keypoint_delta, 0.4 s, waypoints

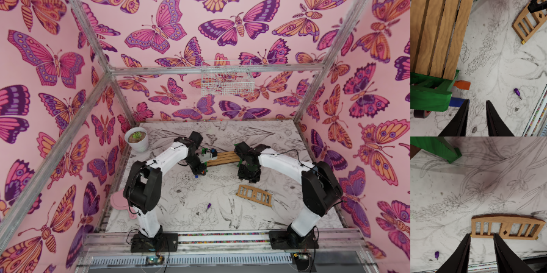R 195 820 387, -2 100 0, 96 2 -29, 38. L -25 794 423, 37 93 -3, 39 -18 -90, 29. Camera 887, -1 77 64, 100 2 0

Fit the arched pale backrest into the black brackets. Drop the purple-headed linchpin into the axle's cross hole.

R565506509477490435484488427 L576512420426520482379508458
